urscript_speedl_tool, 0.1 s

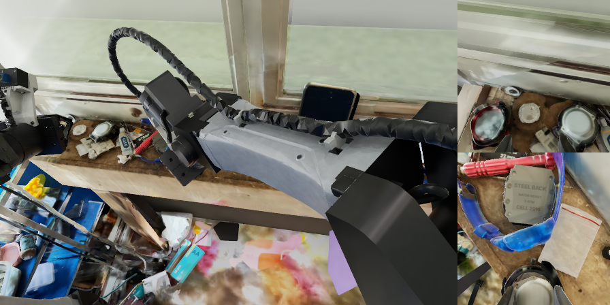R -121 502 270, -31 90 32, 72 0 69, 33. L -376 453 336, -2 63 78, 100 -1 4, 38. Camera 536, -8 87 49, 100 9 0

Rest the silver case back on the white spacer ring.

speedl(in_tool([-0.002, -0.004, 0.008, 0.01, -0.02, 0.00]), a=5) # right
rq_move(178) # right
speedl(in_tool([0.000, 0.000, 0.000, 0.00, 0.00, 0.00]), a=5) # left
rq_move(153) # left
